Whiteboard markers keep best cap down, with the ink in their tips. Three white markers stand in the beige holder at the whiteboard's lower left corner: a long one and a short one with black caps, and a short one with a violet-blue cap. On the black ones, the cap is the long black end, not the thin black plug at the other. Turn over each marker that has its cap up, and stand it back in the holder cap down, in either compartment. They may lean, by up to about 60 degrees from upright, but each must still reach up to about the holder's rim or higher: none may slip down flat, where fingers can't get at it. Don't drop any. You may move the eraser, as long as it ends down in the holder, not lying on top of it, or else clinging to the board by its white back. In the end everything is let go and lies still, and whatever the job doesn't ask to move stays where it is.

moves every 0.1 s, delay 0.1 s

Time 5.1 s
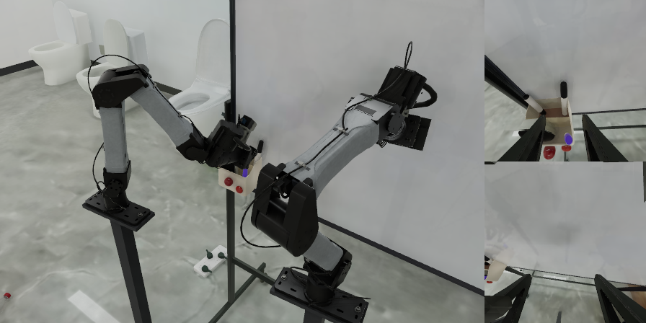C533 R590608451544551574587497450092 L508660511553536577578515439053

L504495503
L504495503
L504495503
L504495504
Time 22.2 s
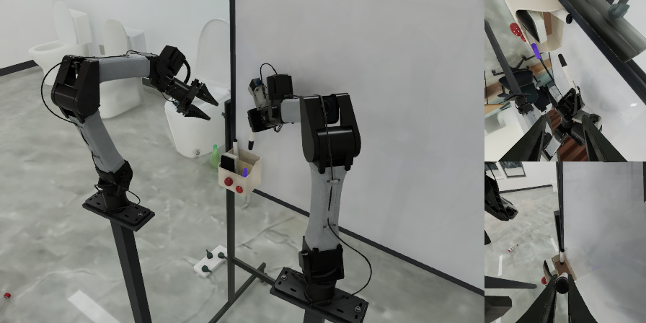C533 R509638519462553576589498546016 L481631517586551490541446574052

R502512502499498495490
R503513501499498496490
R503513501498499497490
R503512500498499498490
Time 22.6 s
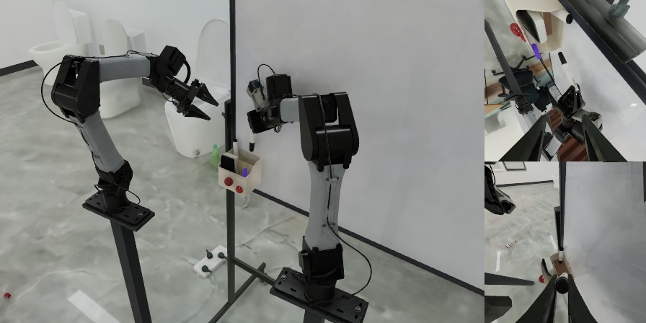C533 R509640519462554575587495548016 L481631517586551490541446574052

R502510500
R502509499
R502508499
R502508499
R502508499
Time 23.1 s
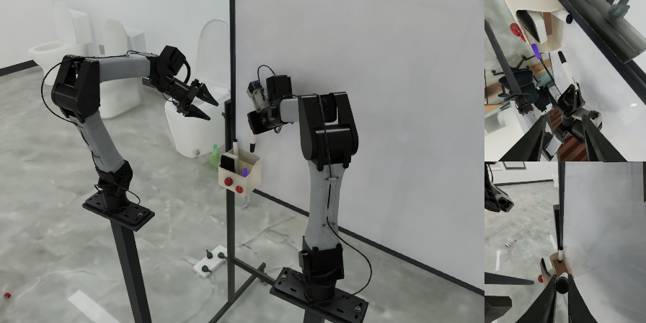C533 R509641520462555575587494548016 L481631517586551490541446574052

R501508499
R500507499
R500505498
R499504498
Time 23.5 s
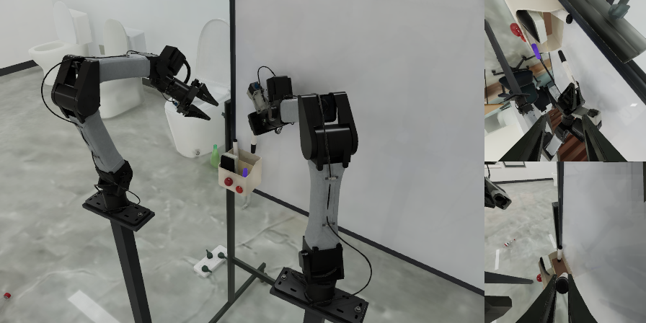C533 R510642520463556574587494549016 L481631517586551490541446574052

R499503498
R500503498
R499503498
R500503498
R500503499
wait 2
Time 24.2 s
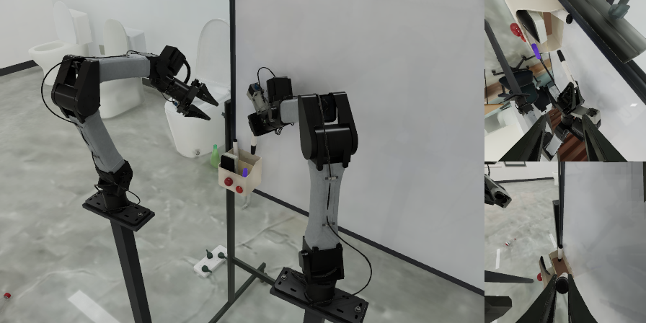C533 R510643520462556574587494549016 L481631517586551490541446574052

hold
R499505501
R498508502
R497515502
R496520502499500499490
R496523501
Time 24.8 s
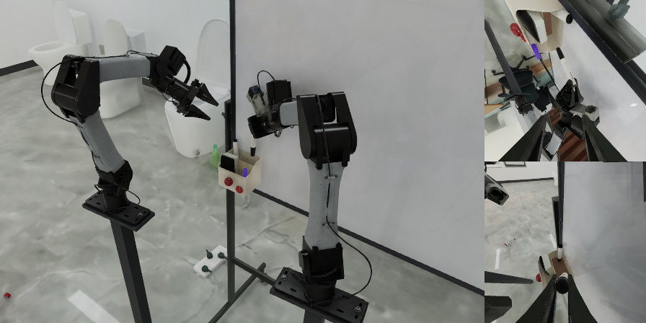C533 R509646520462556574587494549016 L481631517586551490541446574052

R497523500
R499524500
R499525500
R498518499
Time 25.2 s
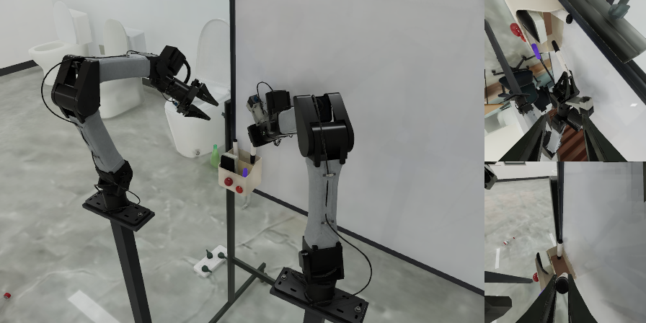C533 R509654520462556574587494549016 L481631517586551490541446574052

R499516499
R499512501
R499514501
R499515500
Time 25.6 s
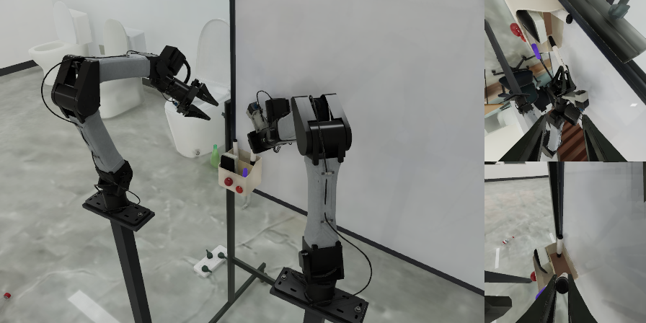C533 R509659520462556574587494549016 L481631517586551490541446574052

R500511500
R500508500
R500507501
R500508501
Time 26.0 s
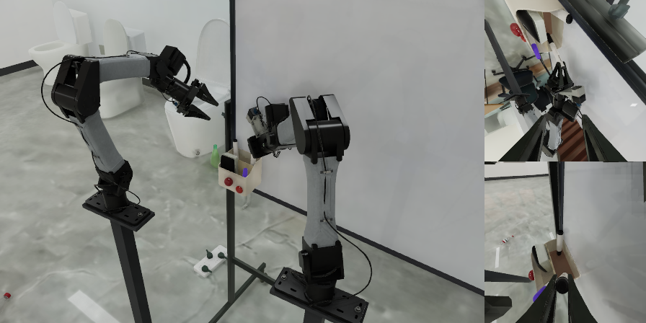C533 R509663520462557573587494549016 L481631517586551490541446574052

R500510500
R501507500
R500504500
hold
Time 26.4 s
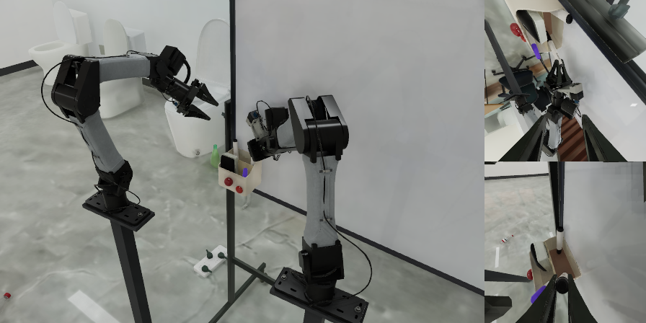C533 R509666520462557573587494549016 L481631517586551490541446574052

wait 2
R499501501
R498502501
R498504501
R498505500
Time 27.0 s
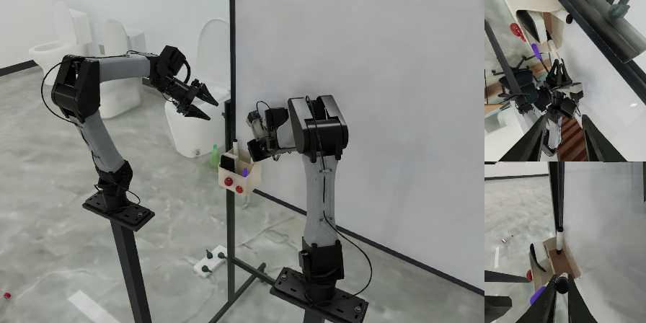C533 R509666520462556573587494549016 L481631517586551490541446574052

R498505500
R498505499
R499505498499501499540
R499505498499501499540
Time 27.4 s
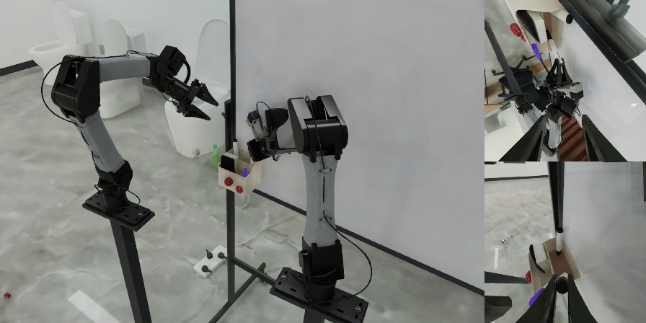C533 R509666521462556574587494549022 L481631517586551490541446574052

R499504499499501499528
hold
hold
R499498500
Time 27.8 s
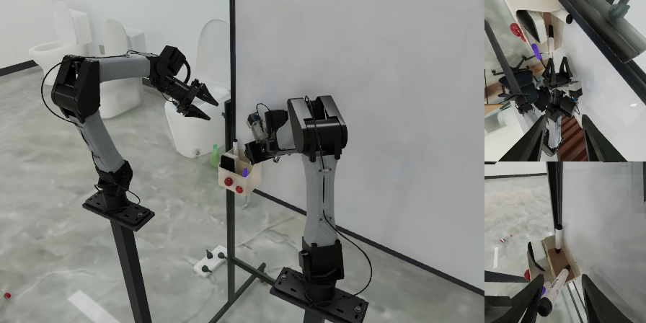C533 R510667520464557574587493548056 L481631517586551490541446574052

R499498500
R501494495
R504490489
R508482479500501501500
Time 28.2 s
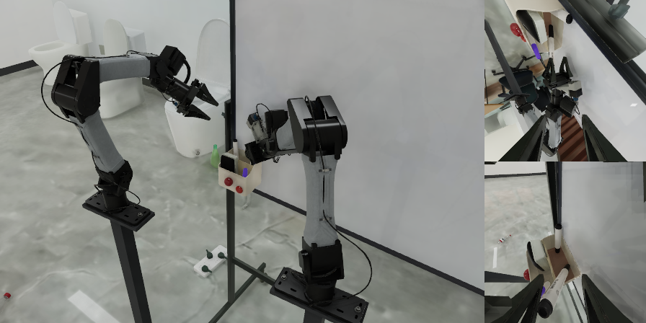C533 R510669519464558573587494548056 L481631517586551490541446574052

R512469472
R507464477504508504500
R501470483503514505500
R497485488500522506500
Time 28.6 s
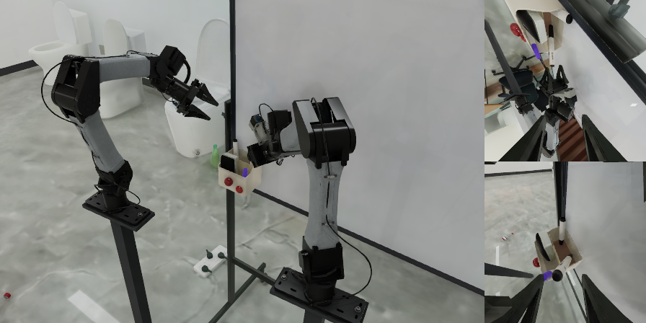C533 R512664511467559574590495544056 L481631517586551490541446574052

R494493490498526507500
R496493491499529508500
R500491493499531508500
R501491493499532508500
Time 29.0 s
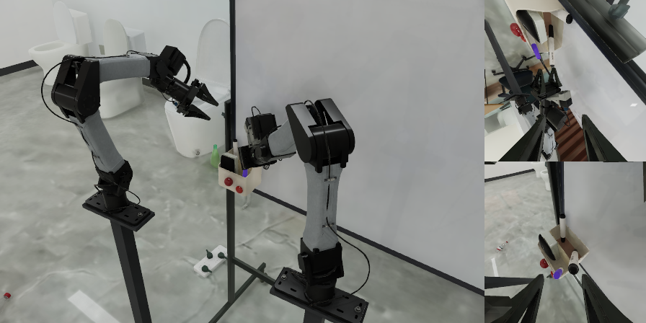C533 R507666507479561576596500527056 L481631517586551490541446574052

R501489494500533508500
R499486498502533509500
R497484502504534509500
R496486502504534509500
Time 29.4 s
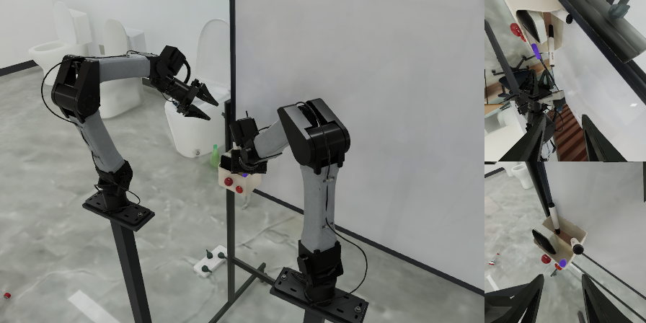C533 R504668502498566575600504500056 L481631517586551490541446574052

R496491500503534509500
R495490501504534510500
R494489502505533510500
R496487505507525509500
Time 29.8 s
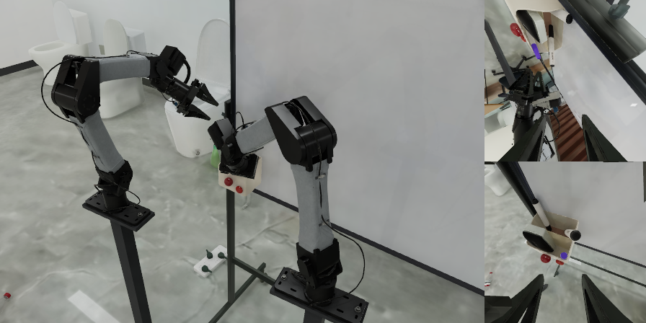C533 R502670499517570570595505471056 L481631517586551490541446574052

R497489508508522509500
R499492508506520507500
R498495507505518506500
R498495509505513505500
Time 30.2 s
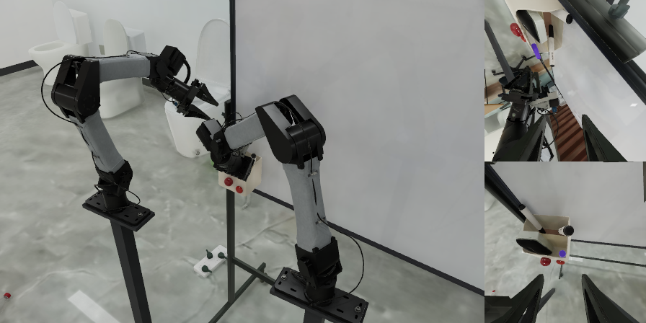C533 R501670498528570565587510452056 L481631517586551490541446574052

R500495511505509504500
R501495512505506503500
R503495511504505501500
R502493510504504501500
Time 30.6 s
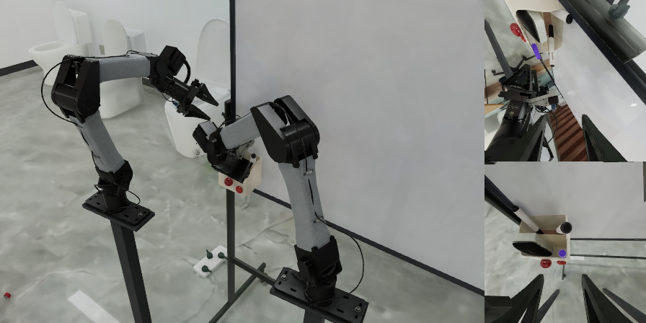C533 R500672499531570564583513446056 L481631517586551490541446574052

R501491509504503501500
R501490509504503501500
R501490509504502501500
R501490509504502501500
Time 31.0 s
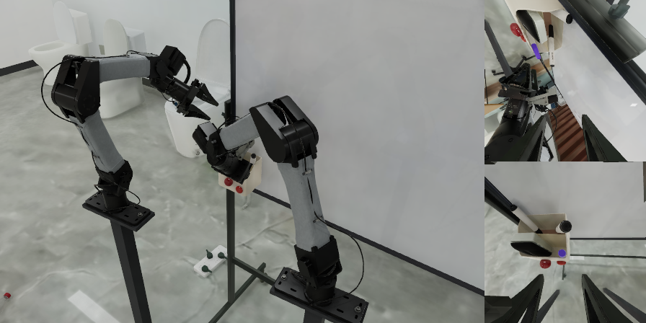C533 R500673500531570564583513445056 L481631517586551490541446574052

R502492507503502500500
R503494505
R503497503
R502500501
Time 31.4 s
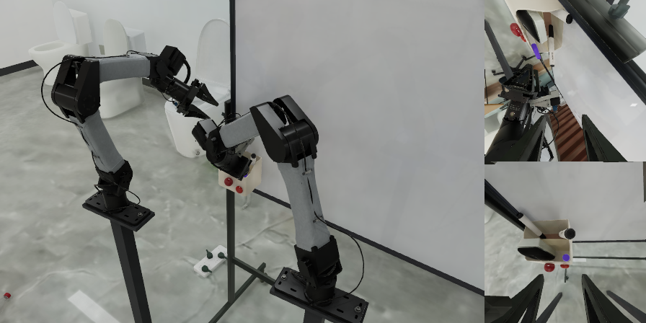C533 R500670501531568566582516445056 L481631517586551490541446574052

hold
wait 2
R504508506499501499500
R509515513498502498500
R512520516498502498500
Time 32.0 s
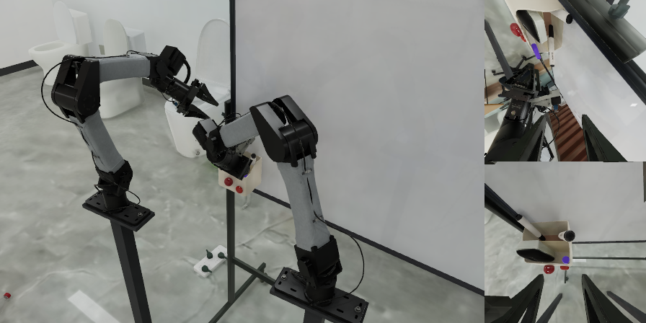C533 R501671503533568565581515443056 L481631517586551490541446574052

R511519516499501498500
R507515514
R504512512
R503509509499498499500
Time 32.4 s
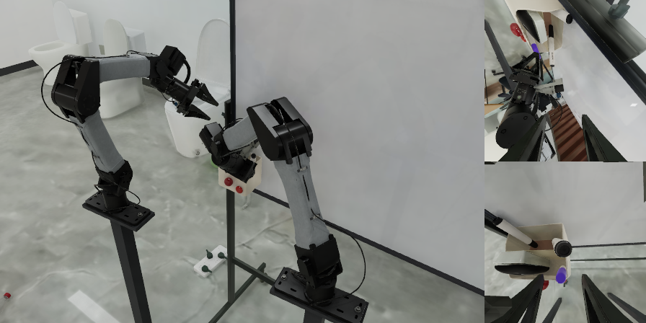C533 R505678508536568564579514440056 L481631517586551490541446574052

R502508508498498499500
R500506506498497499500
R499505504499497500500
R498503502499497500500
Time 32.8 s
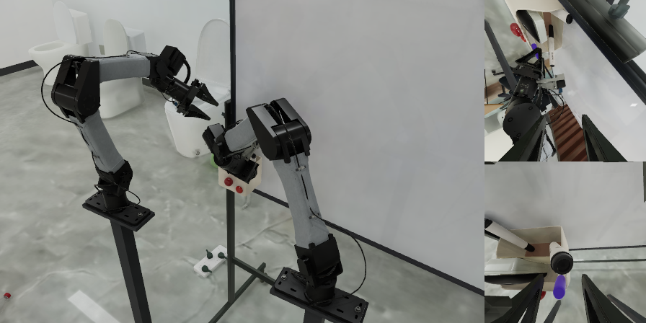C533 R507680511537568563579513440056 L481631517586551490541446574052

R497503500498497500500
R497504499498497500460
R497504499498497500460
R497504499498497500466
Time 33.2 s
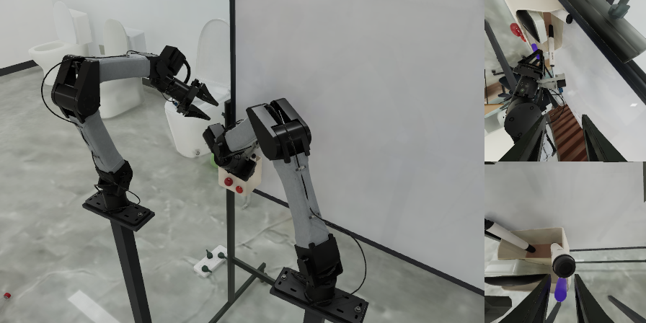C533 R507680511537567564579514440026 L481631517586551490541446574052

R498504498498498500483
R499504498498498500485
R499504498498499500485
R499504498498499500485
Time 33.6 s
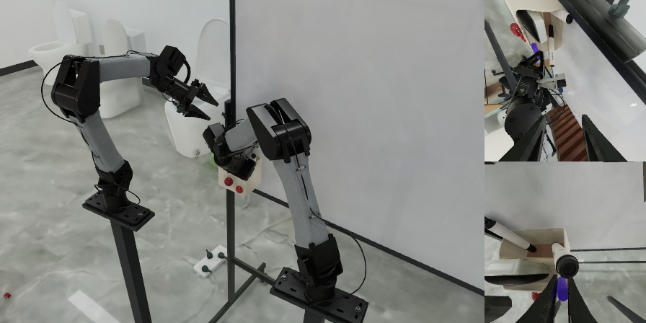C533 R506680511536567564580513441016 L481631517586551490541446574052

R499496498
R499489498
R499474499500499501490
R498459500501500502490
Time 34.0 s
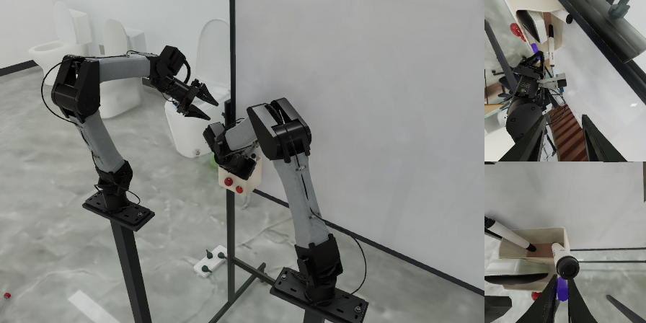C533 R506679511536569563580512441016 L481631517586551490541446574052

R498459500503500502490
R499456498508500509490
R501457497511501514490
R505461493512501519490
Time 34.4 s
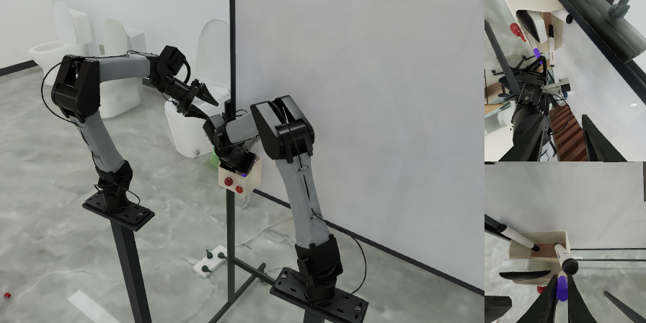C533 R506673511533571563581514442016 L481631517586551490541446574052

R507467492513502522490
R508474489513502524490
R507477488512502525490
R506478487511502525490
